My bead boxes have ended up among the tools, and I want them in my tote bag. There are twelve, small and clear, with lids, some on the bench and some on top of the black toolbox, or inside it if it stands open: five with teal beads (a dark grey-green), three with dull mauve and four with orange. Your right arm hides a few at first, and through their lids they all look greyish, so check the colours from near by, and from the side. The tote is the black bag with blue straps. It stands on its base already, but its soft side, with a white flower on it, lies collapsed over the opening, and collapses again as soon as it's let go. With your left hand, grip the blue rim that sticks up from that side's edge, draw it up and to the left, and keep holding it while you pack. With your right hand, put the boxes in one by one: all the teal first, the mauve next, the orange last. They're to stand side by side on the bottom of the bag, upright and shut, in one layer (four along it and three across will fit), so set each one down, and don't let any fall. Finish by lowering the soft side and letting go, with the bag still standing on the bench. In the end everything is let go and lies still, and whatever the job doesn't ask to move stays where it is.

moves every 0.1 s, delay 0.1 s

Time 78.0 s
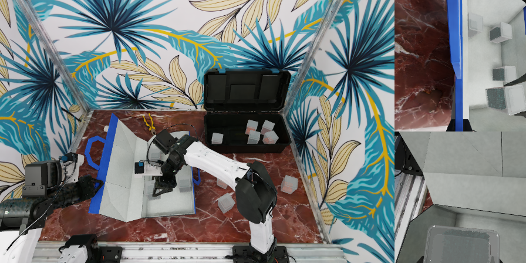C551 R459683326444577469477522595053 L420662323534573560588453507005

R502505483494495500490
R502504483494496500490
R502504483493496500490
R502503485494496500490
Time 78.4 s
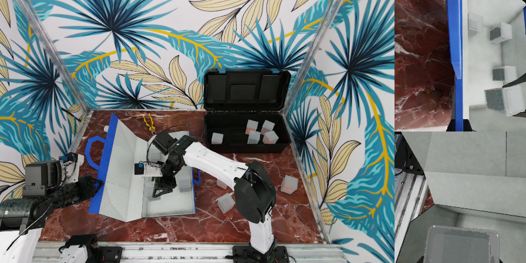C551 R459684324444576467476523594053 L420662323534573560588453507005

R502502490496497500490
R503502494497499499490
R503503496
R502502498
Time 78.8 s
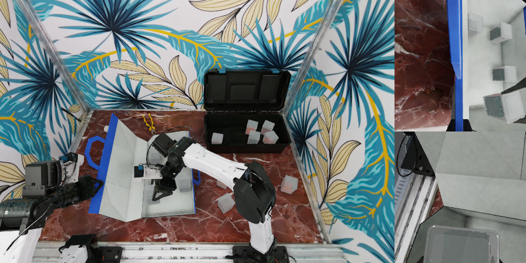C551 R459684322445575463473526593053 L420662323534573560588453507005

hold
hold
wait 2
R493502505504502503490
R486504509508504507490
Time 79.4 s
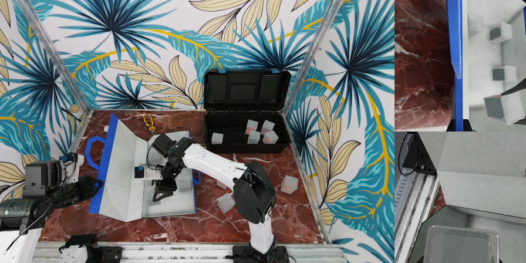C551 R459684321445575462473527592053 L420662323534573560588453507005

R484512509510507508490
R483514510513511509490
R486513511514512508490
R486510514514512509490
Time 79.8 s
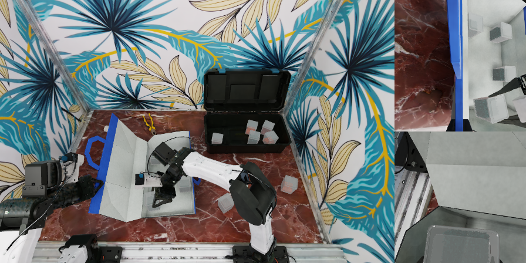C551 R458693319444575464475527593052 L420662323534573560588453507005

R486508518513509509490
R488510519511507508490
R489508518509506506490
R490510516508505505490
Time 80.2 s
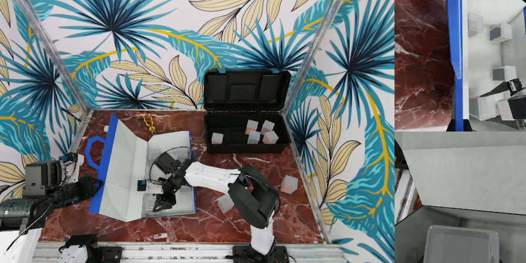C551 R457702318440575472481521596052 L420662323534573560588453507005

R492510514507504504490
R494512512506503502490
R495511511505503501490
R495507511505503501490
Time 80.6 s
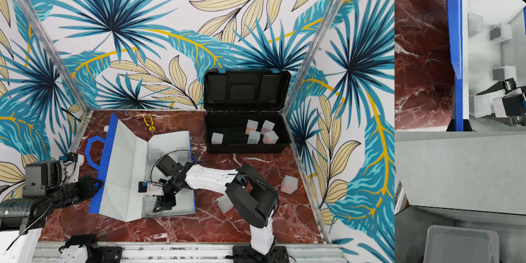C551 R457705319439574474482519596052 L420662323534573560588453507005

R496504511505503501490
R496503511505503501490
R496502511505503501506
R496502510504503501500
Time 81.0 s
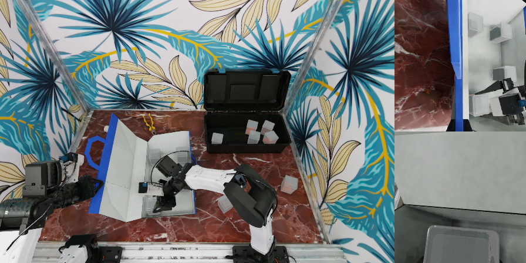C551 R457707319439575474482519597052 L420662323534573560588453507005

R497502510504503501500
R497502510504503501500
R497501509504502501500
R498500507503502501514
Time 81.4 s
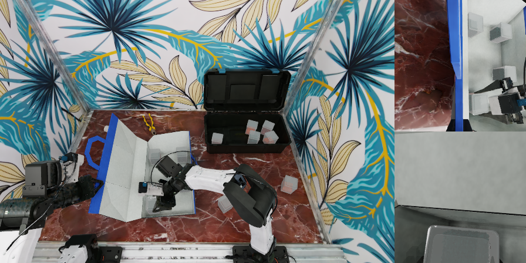C551 R456707320438575476483517597053 L420662323534573560588453507005

R499500505502501500513
R500500503501501500509
R502501501
hold
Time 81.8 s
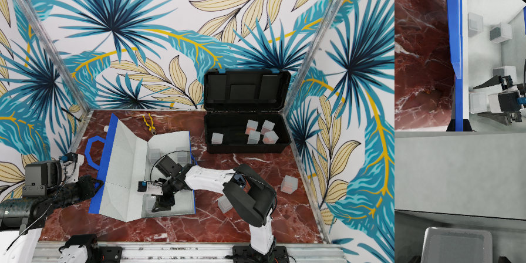C551 R455707322437574478483514598065 L420662323534573560588453507005

R502501500
R504491501
R505482501
R520467503499505498500
R533451507500510499500
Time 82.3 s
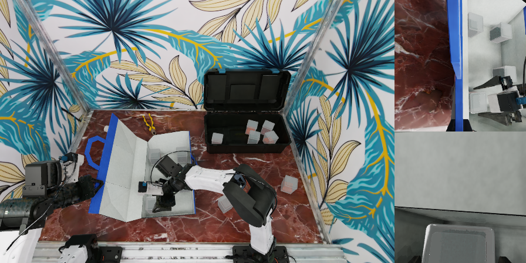C551 R456707321439576478484516597065 L420662323534573560588453507005

R528453508501509501500
R520469504501506500500
R510493497498502498500
R507504494497500496500
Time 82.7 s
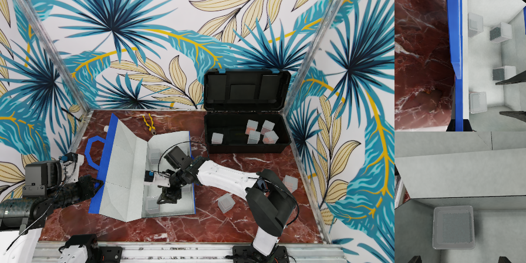C551 R462694325434574486492512599065 L420662323534573560588453507005

R505503495498500497500
R504502496498500498500
R503501497
R502501497
